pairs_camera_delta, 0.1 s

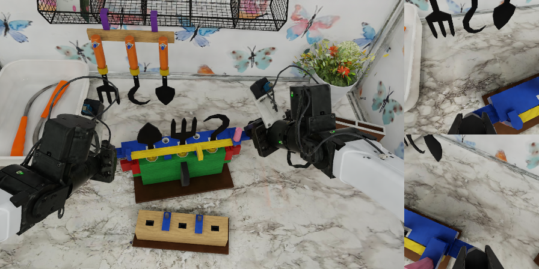R 115 -14 698, -47 -14 87, 82 -43 37, 22. L -204 32 643, 9 -23 97, 98 18 -5, 22. Camera 698, 6 -59 -80

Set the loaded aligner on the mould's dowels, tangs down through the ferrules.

R: grip=+22 | L: grip=+22
